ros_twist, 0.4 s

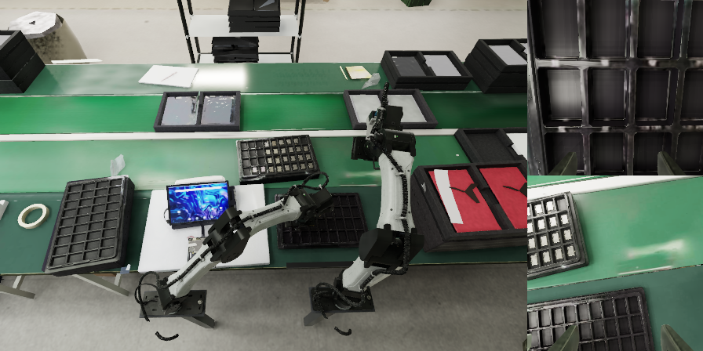R 395 -352 307, 55 -8 -83, -14 -99 0, 60. L 274 -153 47, 27 -3 -96, 0 -100 3, 58. Camera -146 -5 990, 55 -2 -83, -3 -100 1

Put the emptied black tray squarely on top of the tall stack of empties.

right_twist: {linear: {x: 0.000, y: 0.000, z: 0.000}, angular: {x: 0.00, y: 0.00, z: 0.00}}
right_gripper: {position: 0.060}
left_twist: {linear: {x: -0.004, y: 0.005, z: -0.053}, angular: {x: 0.08, y: 0.05, z: -0.01}}
left_gripper: {position: 0.058}
